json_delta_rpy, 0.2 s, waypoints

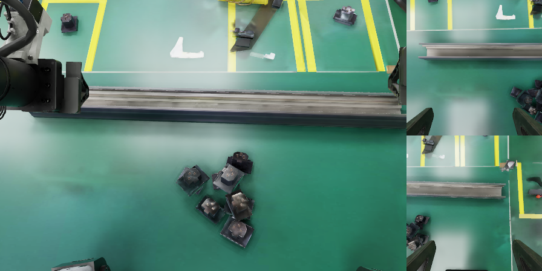R 274 -269 304, 47 2 -88, 1 -100 -1, 92. L 274 264 282, 48 -2 -88, -3 -100 1, 92. Camera -5 1 699, 44 7 -89, 4 -100 -6

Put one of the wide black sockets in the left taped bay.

{"left": {"position": {"x": -17.1, "y": -28.3, "z": -21.3}, "rotation": {"roll": -1.5, "pitch": -4.5, "yaw": -6.4}}}
